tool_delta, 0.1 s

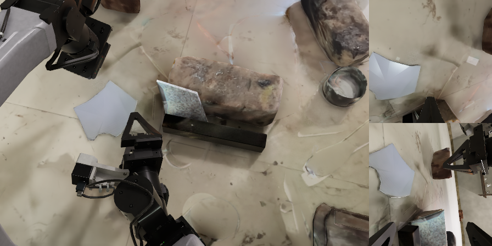R -96 648 230, -25 27 93, 18 -93 32, 91. L -172 637 390, 5 95 30, 39 -30 87, 0. Camera 755, 0 93 36, 100 0 0

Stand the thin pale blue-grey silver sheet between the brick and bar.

R522498496502513474501 L501490514521503474500
